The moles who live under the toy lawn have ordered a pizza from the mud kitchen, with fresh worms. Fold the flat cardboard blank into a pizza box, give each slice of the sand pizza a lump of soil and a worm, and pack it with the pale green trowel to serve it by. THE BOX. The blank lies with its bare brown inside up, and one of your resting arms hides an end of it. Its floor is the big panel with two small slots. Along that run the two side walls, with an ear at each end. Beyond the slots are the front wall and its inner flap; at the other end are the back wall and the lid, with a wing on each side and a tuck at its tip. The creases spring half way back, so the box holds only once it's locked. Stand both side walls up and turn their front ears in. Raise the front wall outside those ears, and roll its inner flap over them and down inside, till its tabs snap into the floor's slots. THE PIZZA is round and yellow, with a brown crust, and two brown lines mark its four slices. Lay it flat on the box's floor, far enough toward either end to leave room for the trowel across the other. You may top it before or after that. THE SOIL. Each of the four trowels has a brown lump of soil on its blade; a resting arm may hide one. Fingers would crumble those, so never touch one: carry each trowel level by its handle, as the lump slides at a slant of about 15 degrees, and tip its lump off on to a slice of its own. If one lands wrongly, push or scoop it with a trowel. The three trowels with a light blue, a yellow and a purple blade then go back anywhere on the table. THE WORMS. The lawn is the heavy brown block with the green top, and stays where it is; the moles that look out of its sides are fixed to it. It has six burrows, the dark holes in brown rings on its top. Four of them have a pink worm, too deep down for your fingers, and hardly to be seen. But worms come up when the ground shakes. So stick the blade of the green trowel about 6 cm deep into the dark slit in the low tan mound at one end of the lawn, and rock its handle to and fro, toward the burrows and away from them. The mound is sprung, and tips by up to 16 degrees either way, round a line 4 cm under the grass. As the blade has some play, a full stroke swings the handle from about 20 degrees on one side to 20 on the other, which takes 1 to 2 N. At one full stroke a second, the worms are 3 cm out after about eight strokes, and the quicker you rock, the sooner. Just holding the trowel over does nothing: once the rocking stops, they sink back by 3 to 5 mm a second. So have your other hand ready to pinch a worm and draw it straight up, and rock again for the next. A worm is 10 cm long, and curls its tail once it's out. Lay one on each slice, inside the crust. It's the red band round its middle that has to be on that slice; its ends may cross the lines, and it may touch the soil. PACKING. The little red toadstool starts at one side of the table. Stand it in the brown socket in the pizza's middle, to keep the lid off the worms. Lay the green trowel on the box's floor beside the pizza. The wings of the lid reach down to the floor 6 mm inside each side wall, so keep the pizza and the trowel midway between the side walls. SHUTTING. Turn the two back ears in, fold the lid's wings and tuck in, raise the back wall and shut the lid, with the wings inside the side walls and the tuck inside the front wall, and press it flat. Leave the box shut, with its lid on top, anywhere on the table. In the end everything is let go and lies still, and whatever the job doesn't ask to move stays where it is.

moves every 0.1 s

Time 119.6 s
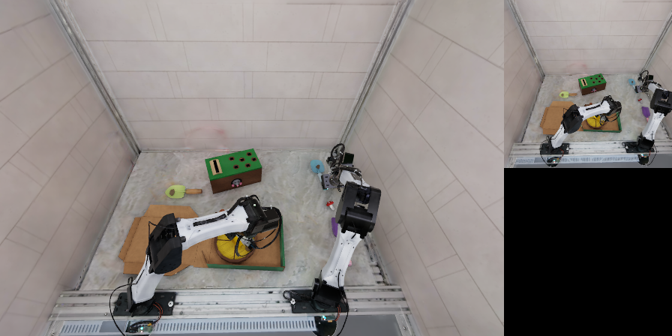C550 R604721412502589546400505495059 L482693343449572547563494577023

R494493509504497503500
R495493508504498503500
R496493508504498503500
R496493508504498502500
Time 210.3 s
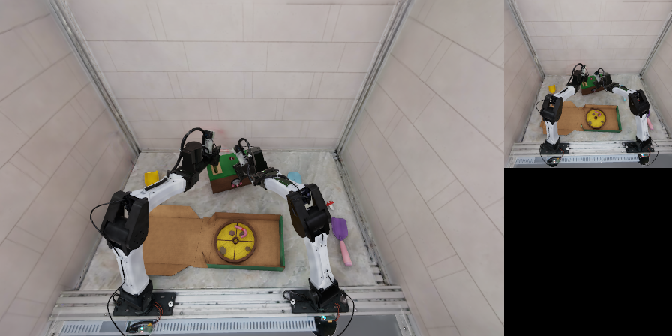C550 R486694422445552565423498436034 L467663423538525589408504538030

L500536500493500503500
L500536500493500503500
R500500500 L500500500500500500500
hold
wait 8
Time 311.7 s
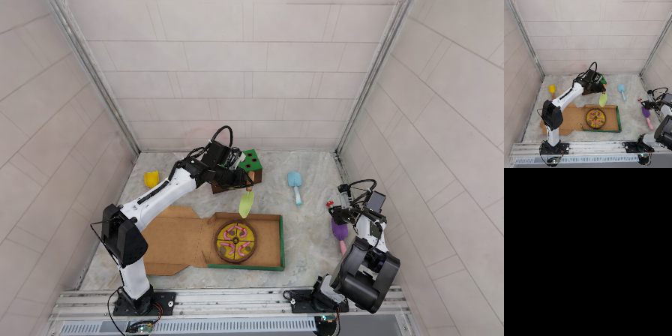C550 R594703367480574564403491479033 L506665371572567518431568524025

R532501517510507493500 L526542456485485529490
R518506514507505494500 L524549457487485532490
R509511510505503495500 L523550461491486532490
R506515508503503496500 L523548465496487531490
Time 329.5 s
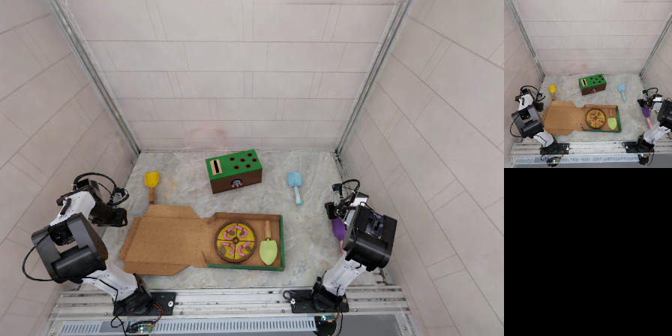C550 R598722385487570570401498484033 L371706351504599513400505497042

R500500500500500500495
R500500500500500500507
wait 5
R500493500
R501487500
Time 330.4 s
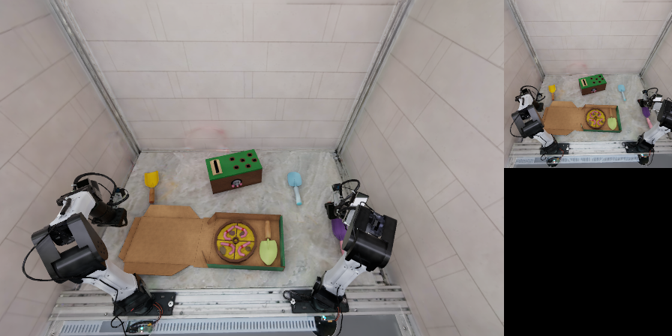C550 R598722384487570570401498484033 L371706351505599513400505497042

R500472500
R501458501
R501447503
R500446502500500500500
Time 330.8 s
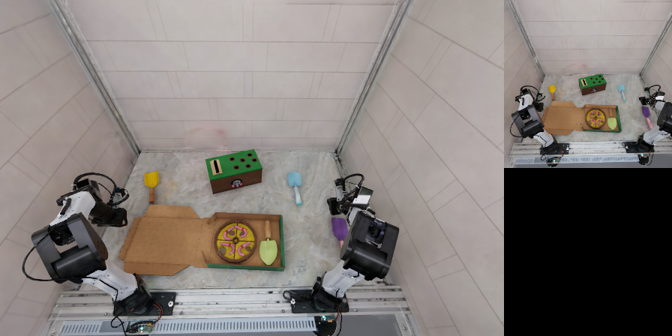C550 R599710385488569571401499484033 L371706351505599513400505497042

R479459487489497505500
R458471474480495510500
R439481462471493512500
R431488453465493513500
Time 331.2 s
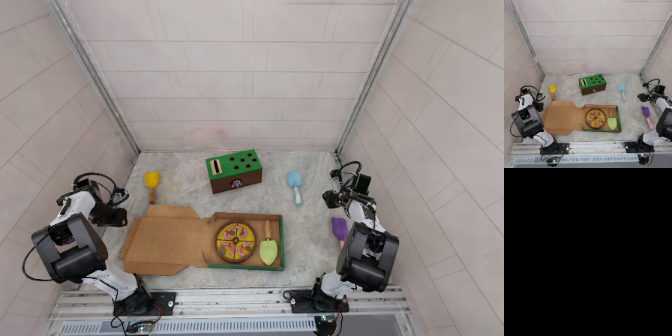C550 R586700382479577560403491477033 L371706351505599513400505497042

R430494447461494509500
R431496443459495505500
R433498440460495500500
R436497441461496495500
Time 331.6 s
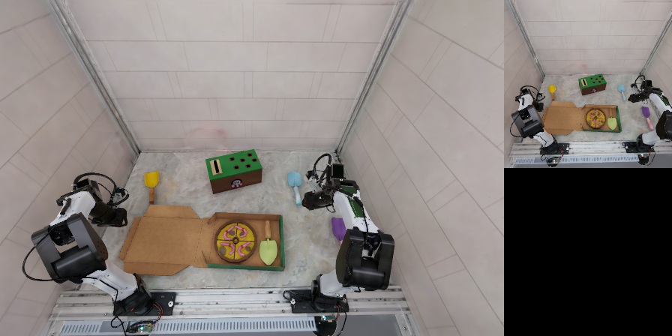C550 R560699368470591528407479471033 L371706351505599513400505497042

R439499442462497489500
R442501444463497485500
R445505445466497479500
R448506446468498475500
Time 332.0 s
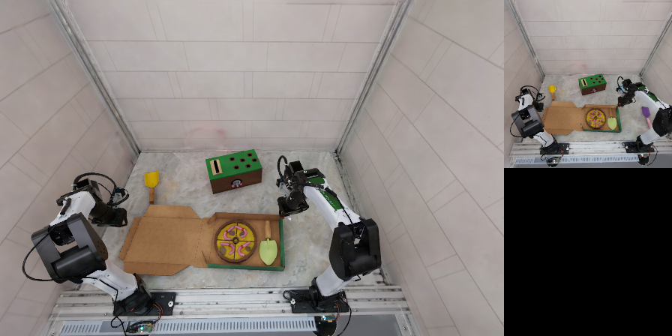C550 R536700353482598496408482466033 L371706351505599513400505497042

R450507448473497471500
R452508451477497468500
R476504464484500475500
R498499477490504482500
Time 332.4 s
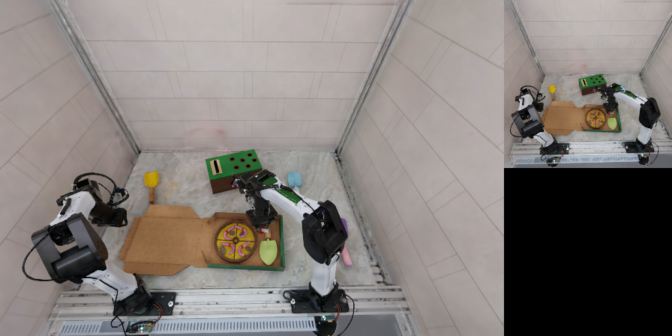C550 R517704340505597478409495458033 L371706351505599513400505497042

R516494488494506489500
R518492495496505492500
R513492496496503494500
R511493495497502495500
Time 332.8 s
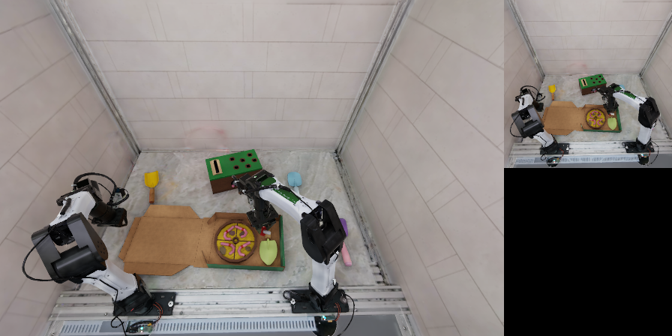C550 R519704339509597476408499462033 L371706351505599513400505497042

R510493495497501496500
R510493495497501496500
R510493495497501496500
R510493495497501496500
R510493495497501496500
R510493495496501496500
R510493495496501496500
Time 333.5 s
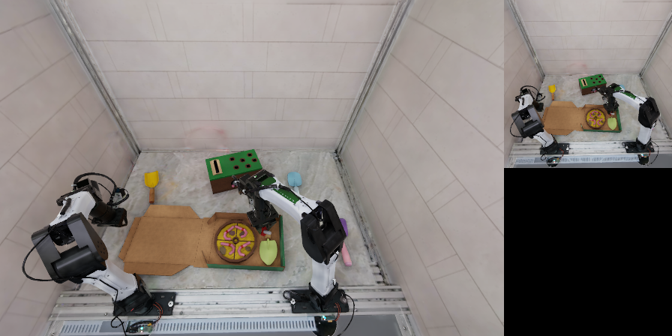C550 R520704338510596475407500462033 L371706351505599513400505497042

R509494496497500496500
R507495497498500497500
R507495497498500497500
R506495497498500497500
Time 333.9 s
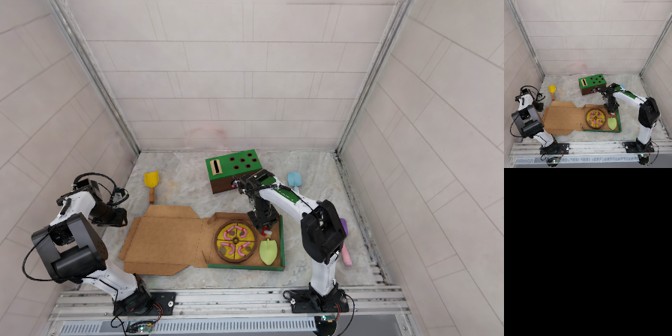C550 R521704338510596475407500462033 L371706351505599513400505497042

R506495497497500497500
R506495497497500498500
R506495497497500498500
R506496496497501497500
R506496496497501497500
R506496496497500498500
R506496496497500498500
R506496496497500498500
R516497498503506499500
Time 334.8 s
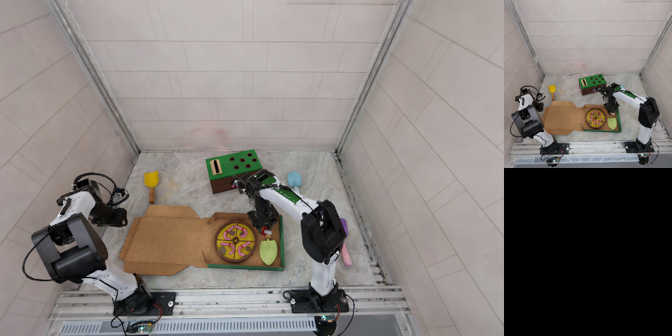C550 R521703338510596475407501463033 L371706351505599513400505497042

R526498499509511500500
R535498500515516501500
R535496505520517503500
R532497509522518504500
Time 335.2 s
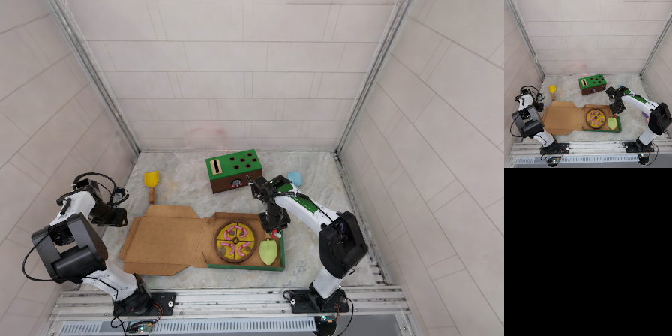C550 R531703337506599487403502477033 L371706351505599513400505497042

R531501512522518504500
R531502512521518503500
R530502513522518503500
R530500514522518503500
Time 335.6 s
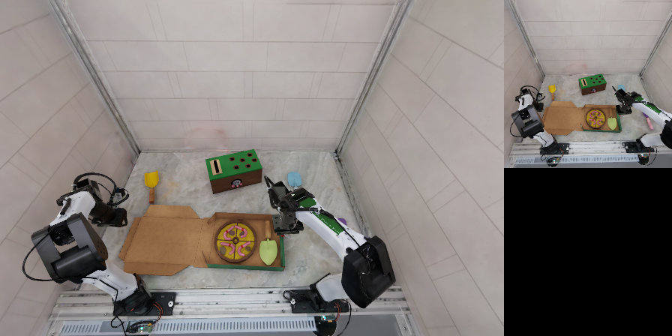C550 R541704338501600507400501495033 L371706351505599513400505497042

R531500514523519503500
R532499514523519503500
R532500514523519503500
R532499514522518503500
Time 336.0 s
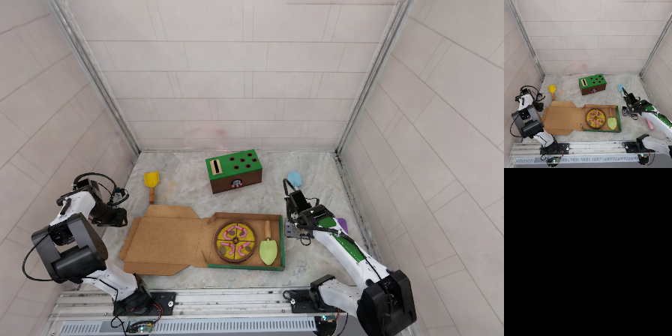C550 R552705339500596527401496514033 L371706351505599513400505497042

R532499515522518503500
R529501514521516503500
R526503514519515502500
R519508513516511501500
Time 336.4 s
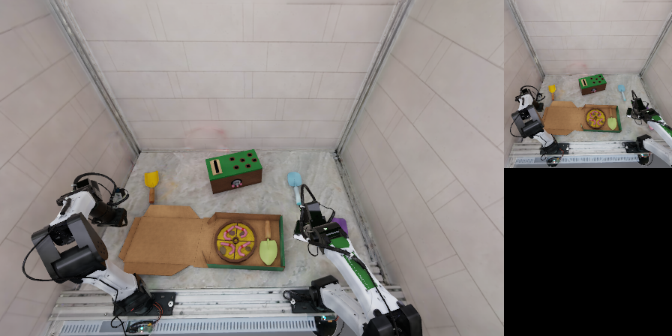C550 R561707340502590543405489529033 L371706351505599513400505497042

R514511513513508501500
R509516512509505500500
R506519511507504500500
R503520511506502500500
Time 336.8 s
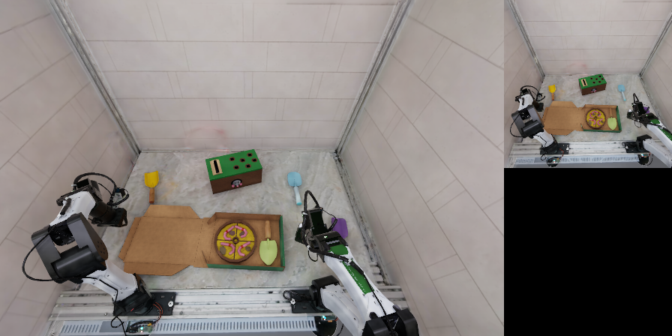C550 R563714341504588547406486533033 L371706351505599513400505497042

R503521510506502500500
R502518510505502500500
R502515511505502500500
R501511511505502500500
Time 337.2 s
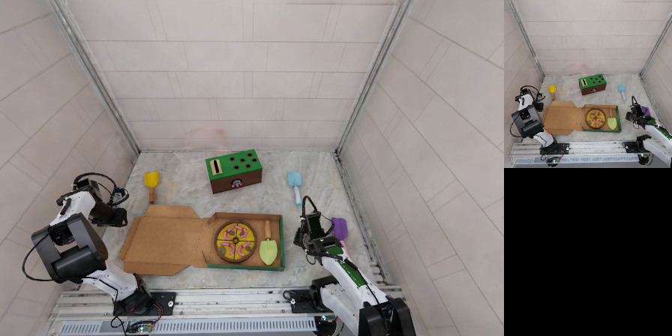C550 R563722341504588548407486533033 L371706351505599513400505497042

R502510510505501500500
R502509509505501499500
R502508508505501499500
R502506506503501499500
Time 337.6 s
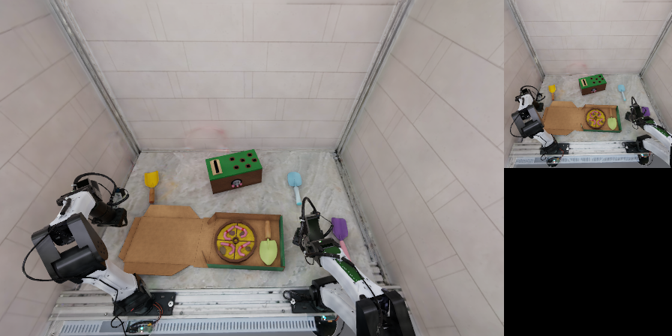C550 R563724344504586551407484533033 L371706351505599513400505497042

R503506502
R503506499
R503506498
R503507496
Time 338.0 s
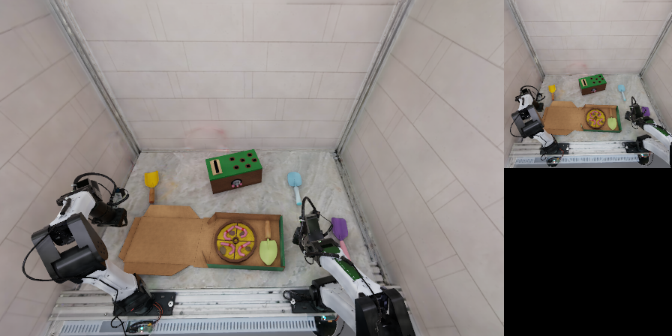C550 R563724345504585553407484533033 L371706351505599513400505497042

R504507496
R504507496
R503507496
R503507496
R503507496
R504507496
R504506495
R504507495
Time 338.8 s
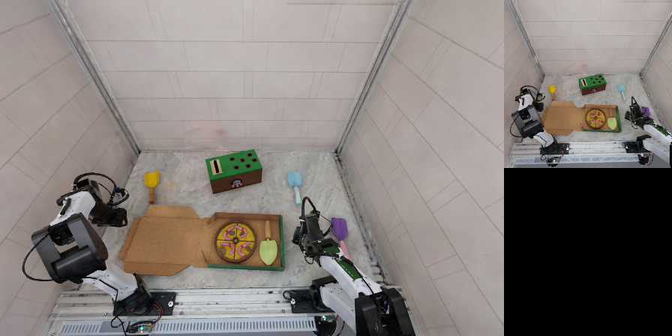C550 R563723345503585553407483533033 L371706351505599513400505497042

R503509495498501499525
R503511495498501499525
R503510497499501499515
R502504501
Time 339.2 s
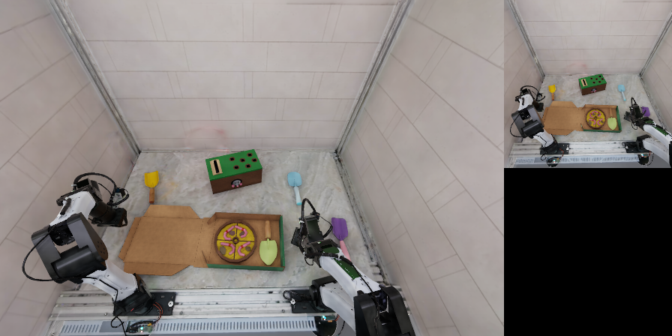C550 R563725344504585552407484533057 L371706351505599513400505497042

R502501500
R502498499
R503484499
R503469499
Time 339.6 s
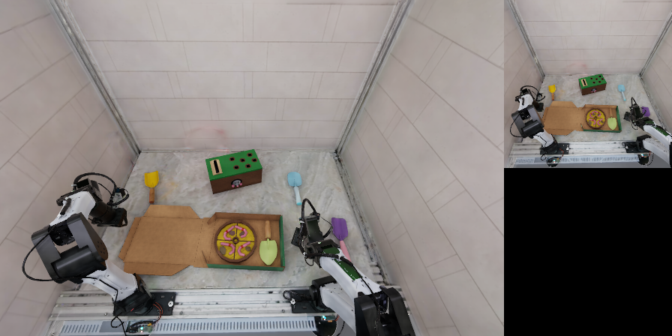C550 R564724343504586551407485533057 L371706351505599513400505497042

R502457501499500499500
R501452502
R502468498489495498500
R502482495481491497500
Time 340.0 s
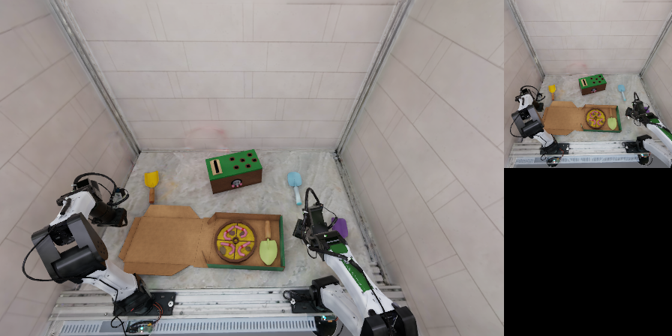C550 R563709346503585552407484532057 L371706351505599513400505497042

R501494496474485496500
R497501496469480496500
R496503495468477497500
R496500495468476497500
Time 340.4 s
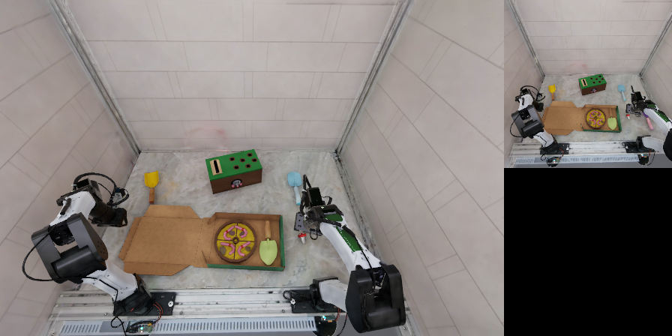C550 R563710347502597524402497521057 L371706351505599513400505497042

R496498495469475498500
R497499493467476498500
R498500491467477498500
R499500489467478498500
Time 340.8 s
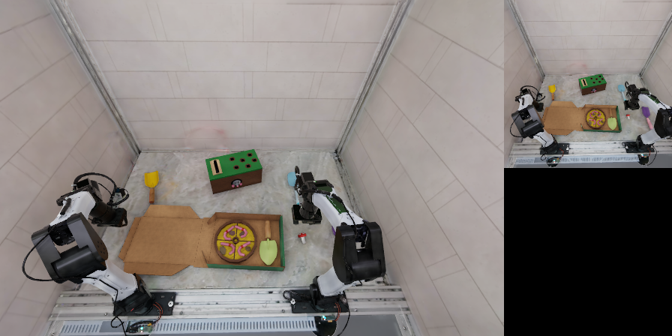C550 R561711350503600496400503499057 L371706351505599513400505497042

R500502487472481499500
R501504485477485499500
R502508484484490500500
R502511486489493500500
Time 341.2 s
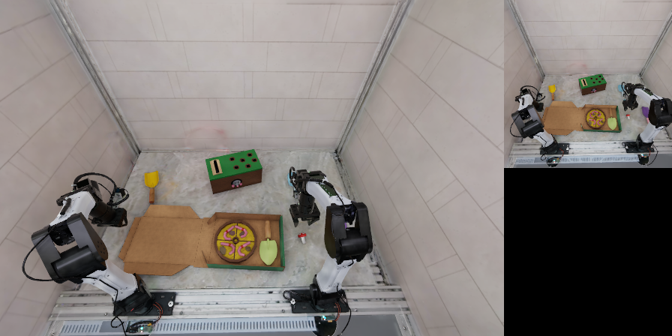C550 R561714349505598478401502487057 L371706351505599513400505497042

R502508490493496500500
R502505491494497500500
R501504491494498500500
R501504492495498500500
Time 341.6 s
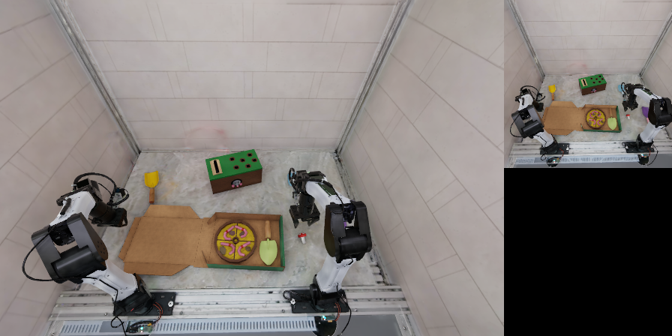C550 R561715348505597477401502485057 L371706351505599513400505497042

R501504492495498500500
R502504492495498500500
R502504492495498500500
R501504492495498500500
R501504492495498500500
R502504492495499500500
R502504492495499500500
R502504492495499500500
R501504492495498499500
R503509486492496499495
R505513481489494499495
R505517480489493499494
R505518482490493499500
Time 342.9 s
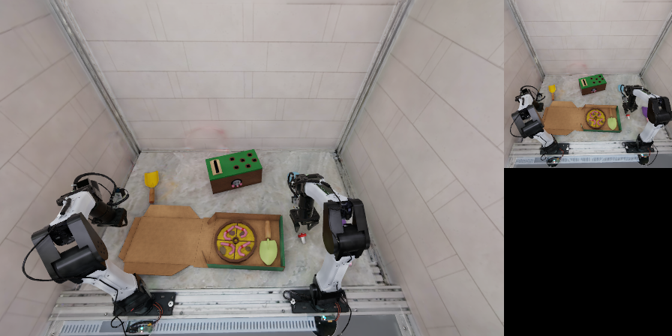C550 R562718344507595470402501481051 L371706351505599513400505497042

R504519486494495499500
R503519491497496499500
R502519494499498499500
R501518498501499500500
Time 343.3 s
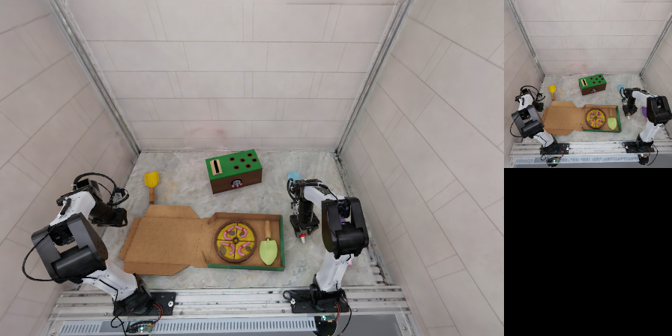C550 R563724341508594468402501479051 L371706351505599513400505497042

R501517499
R501517500502499500500
R500512500
R501508499
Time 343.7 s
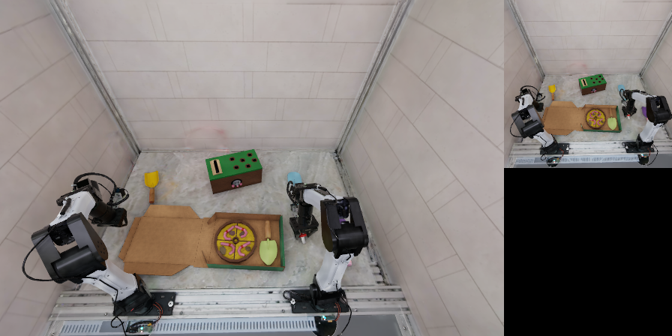C550 R563728341507595471402501479051 L371706351505599513400505497042

R501504499
R500503499
R500503499
R501503499
R501503499
R500503499
R500503499
R500503499
R501503499
R501503499
R500503499
R501505498
R501507497498499499500
R501507497
R501507497
R501505498
R500503499499499500500
R500503499
R500503499
R500503499
R500503499
R500503499
R500503499
R500503499
R500503499
R500503499
R500503499
R500503499
R500503499
R500503499
R500503499499500500495
R500503499499500500495
R500503499499500500495
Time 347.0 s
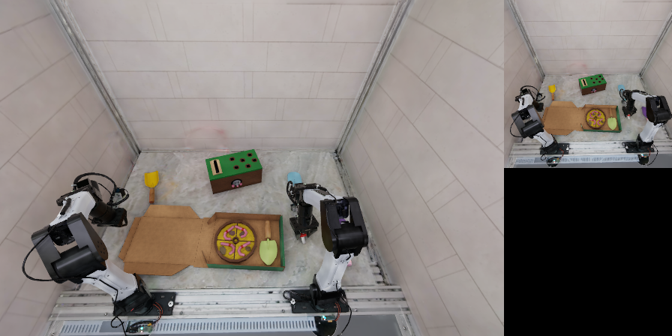C550 R563728342509595471402503478046 L371706351505599513400505497042

R499503498499500501495
R499503498499500501495
R498503498499500502495
R497502498499500502495
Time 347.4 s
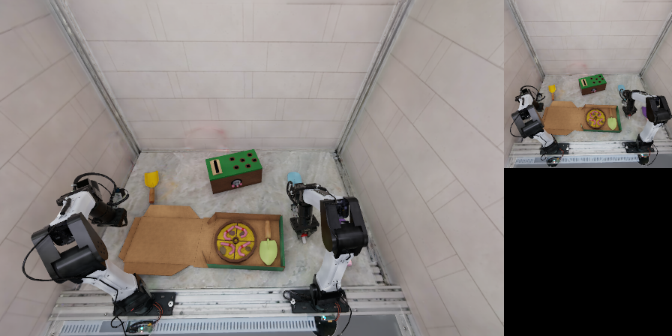C550 R564728342511595471403504478039 L371706351505599513400505497042

R496502498499501503495
R496502498499501503495
R495502498499501503495
R495502498498501503495
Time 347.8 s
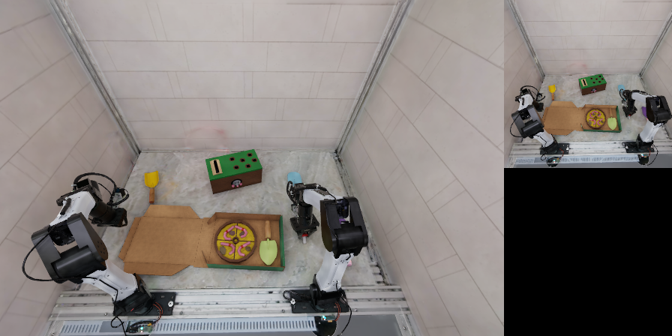C550 R564728342511595471403505478036 L371706351505599513400505497042

R495502498498501503495
R495502498499501503507
R495502498499501503500
R495502498499501503500
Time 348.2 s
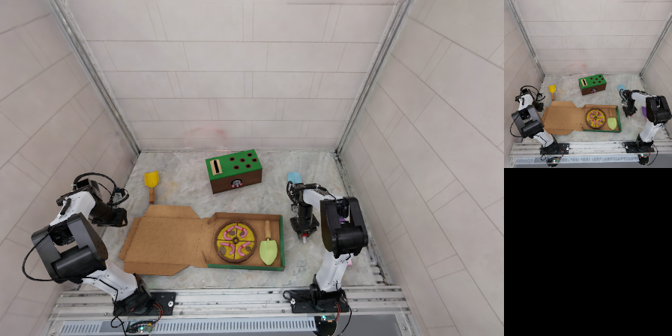C550 R564728342511595471403505478036 L371706351505599513400505497042

R495502498498501503500
R495502498498501503500
R495502498499501503500
R495501498499501503500
R495500498499501503500
R495492498499501503500
R495484498498501503500
R495471498498501503500
R496457498
R499447498
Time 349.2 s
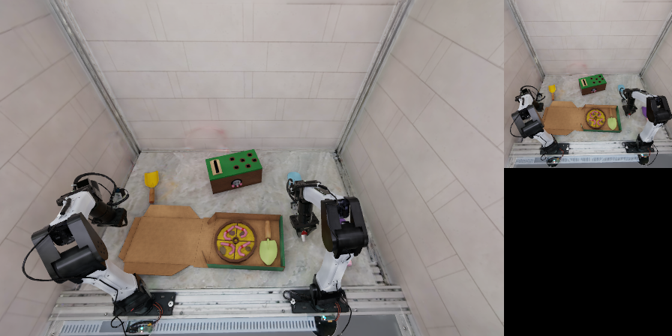C550 R563724343509595470402502478036 L371706351505599513400505497042

R500440495
R501437491
R501437488
R491446477498498500500
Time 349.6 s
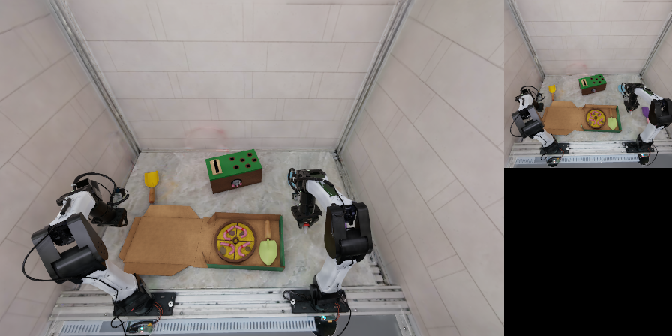C550 R562709345508596473402502478036 L371706351505599513400505497042

R480453467499497500500
R465463462500496500500
R456470464501496500500
R452480470501497500500
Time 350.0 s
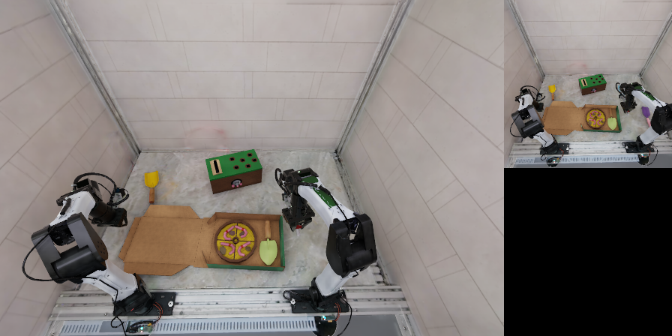C550 R550700338510597476405502469036 L371706351505599513400505497042

R451487477501499500500
R450492488502500501500
R449495497503500501500
R450502510504500502500
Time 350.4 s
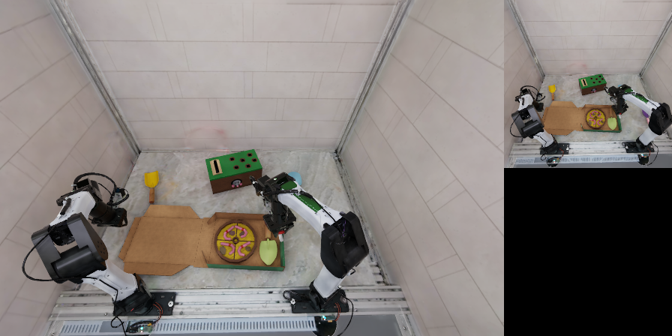C550 R533701334511597478407502463036 L371706351505599513400505497042

R451508518504500502500
R468504516504501502500
R483498512504502502500
R495492505503503502500
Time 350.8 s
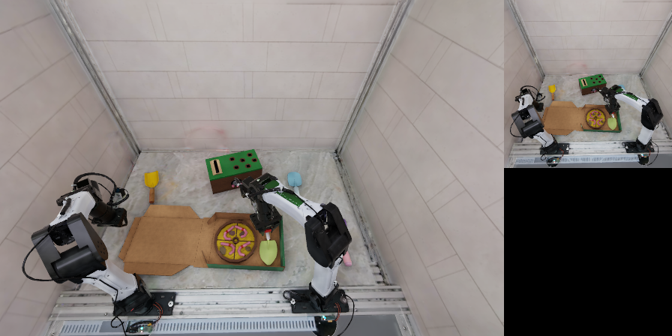C550 R523705338511597479408502462036 L371706351505599513400505497042

R498489503503502502500
R499489503503502501500
R499489503502501501500
R500489502
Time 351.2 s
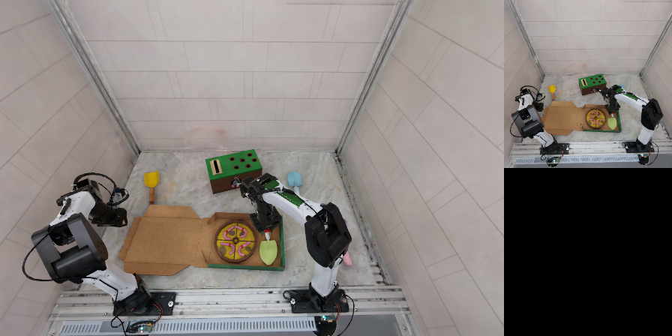C550 R523705338511597479407502462036 L371706351505599513400505497042

R500489502
R500489502
R500489502
R500489502
R500489502
R500489502
R501490501
R502493499
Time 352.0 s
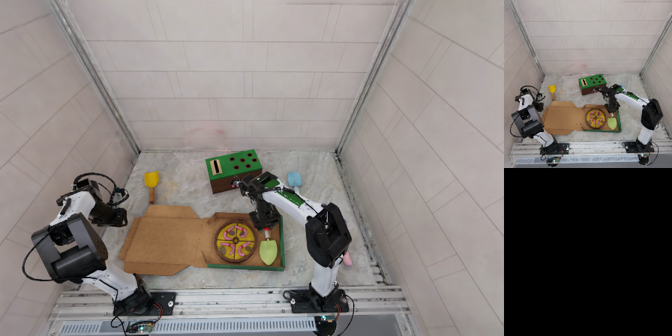C550 R522704339510598481407502463036 L371706351505599513400505497042

R503495498
R502496498
R502496499
R501497499
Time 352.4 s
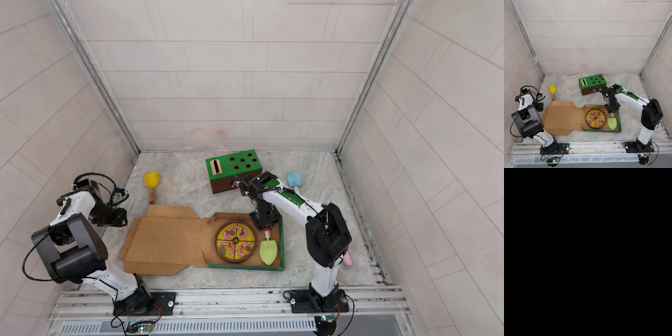C550 R522703338510597480407502463036 L371706351505599513400505497042

R501497500
R501497500
R501497500
R501497500
R501497500
R501497500
R501497500
R501497500
R501498500
hold
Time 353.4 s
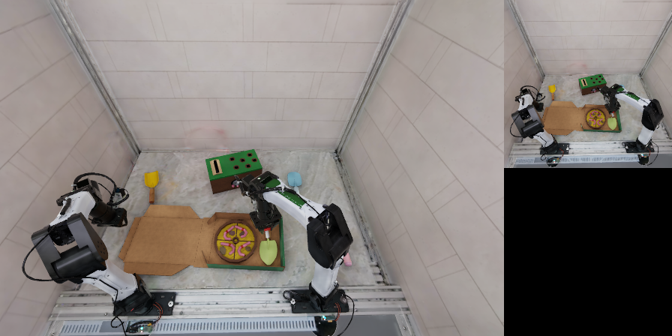C550 R522702338510598480407502463036 L371706351505599513400505497042

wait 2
R492502501505493507500
R485503501509485514500
R479505502513479520500
R472508502514474523500
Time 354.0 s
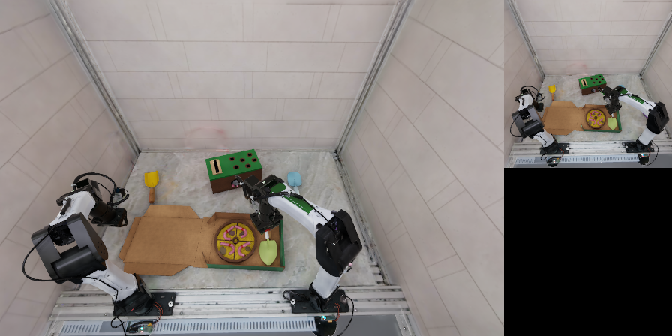C550 R520702338501599489412495453036 L371706351505599513400505497042

R467510505515472524500
R465511507515471525500
R463510508516471526500
R462508509517471527500
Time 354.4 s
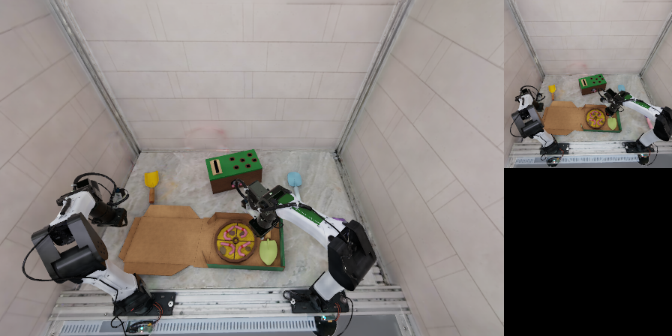C550 R512704339481598499428485432036 L371706351505599513400505497042

R461506508517470527500
R460505508518470528500
R460504508518470528500
R461502508519470529500
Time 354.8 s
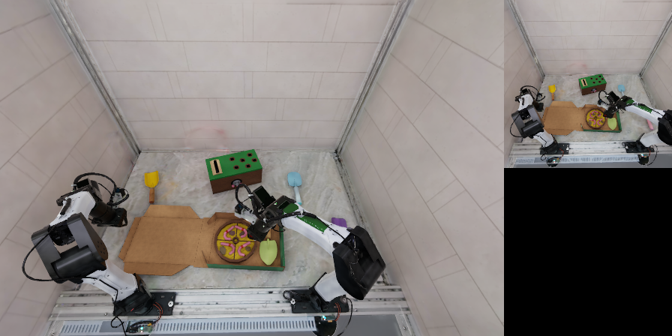C550 R502707339460591503452481414036 L371706351505599513400505497042

R461500508519470529500
R461498508519470530500
R463497507519471529500
R464498506519472529500
